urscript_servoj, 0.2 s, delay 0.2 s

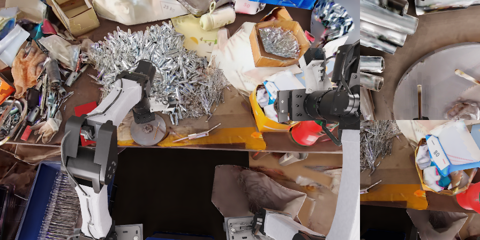R joints -14 77 99 -84 -5 -12, 278 -285 316, 47 -2 -88, -2 -100 2, 92. L joints -18 123 93 -58 0 62, 395 112 31, 3 0 -100, -98 -18 -3, 3. Camera 34 10 841, 39 -2 -92, -7 -100 0
servoj([-0.2443, 1.3411, 1.7337, -1.4632, -0.0841, -0.2078]) # right
rq_move(0) # right
servoj([-0.3068, 2.1402, 1.6197, -1.0050, 0.0071, 1.0782]) # left
rq_move(247) # left

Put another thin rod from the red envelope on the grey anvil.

servoj([-0.3071, 2.1808, 1.6274, -1.0166, 0.0082, 1.0779]) # left
rq_move(205) # left
